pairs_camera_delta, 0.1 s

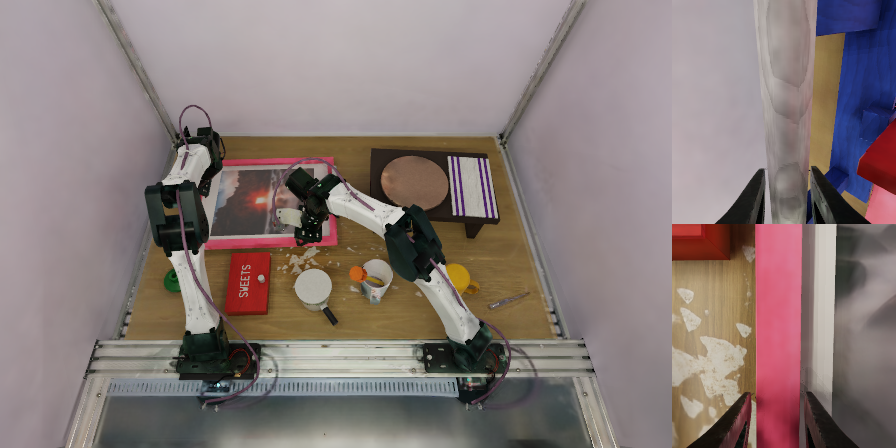R -101 42 1026, -38 53 76, -4 -83 56, 21. L -455 -88 1052, -70 38 60, 71 35 61, 16. Camera 950, 0 -51 -86

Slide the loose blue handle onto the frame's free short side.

R: position x=-3 y=+1 z=+7 rotation rx=+1.8 ry=+0.9 rz=-0.5 grip=-11 | L: position x=+19 y=+1 z=+2 rotation rx=+0.5 ry=+1.6 rz=+0.1 grip=-16
